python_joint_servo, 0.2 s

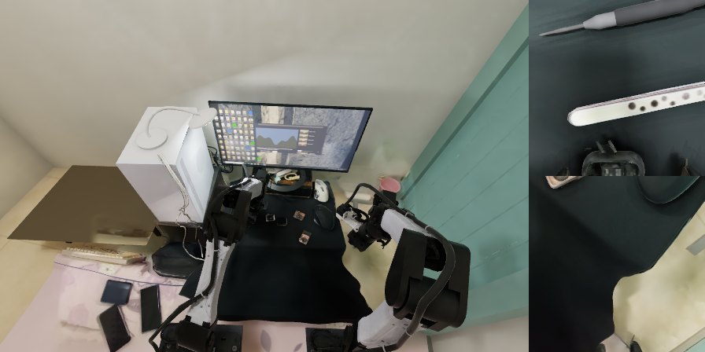R joints -17 99 56 -39 -12 -56, 312 -261 154, 20 16 -97, 63 -77 0, 12. L joints -15 151 109 -48 -13 -89, 474 116 27, 9 23 -97, 96 -27 2, 58. Camera -41 24 930, 63 3 -78, 3 -100 -1
right.servo_j([-0.303, 1.729, 0.983, -0.685, -0.207, -0.972])
right.gripper.move(0.012)
left.servo_j([-0.254, 2.635, 1.910, -0.832, -0.234, -1.558])
left.gripper.move(0.058)

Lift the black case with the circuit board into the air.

right.gripper.move(0.011)
left.servo_j([-0.254, 2.651, 1.890, -0.823, -0.239, -1.538])
